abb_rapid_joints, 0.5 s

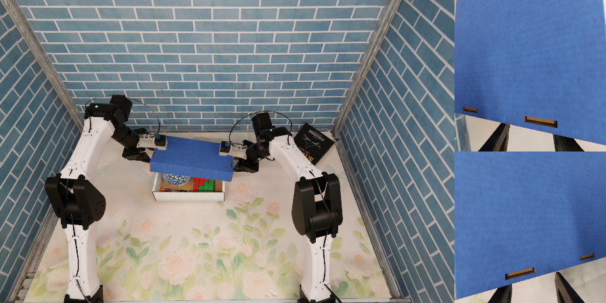R joints 15 120 105 -53 -28 -68, 455 -104 134, 21 55 -81, 98 -9 19, 43. L joints -5 132 139 -86 21 89, 469 200 172, 15 -38 -91, -98 8 -19, 46. Camera -119 -62 895, 64 -1 -77, -1 -100 0
T_ROB_R: MoveAbsJ [14.6,119.7,105.3,-52.6,-28.1,-68.3], vmax, fine, tool0;
T_ROB_R: g_MoveTo 43.3;
T_ROB_L: MoveAbsJ [-5.4,131.7,138.6,-85.6,21.4,89.3], vmax, fine, tool0;
T_ROB_L: g_MoveTo 45.8;

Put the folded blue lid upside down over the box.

T_ROB_R: MoveAbsJ [16.3,119.3,103.4,-50.3,-32.5,-69.5], vmax, fine, tool0;
T_ROB_R: g_MoveTo 41.8;
T_ROB_L: MoveAbsJ [-7.1,128.9,132.0,-81.8,24.1,87.9], vmax, fine, tool0;
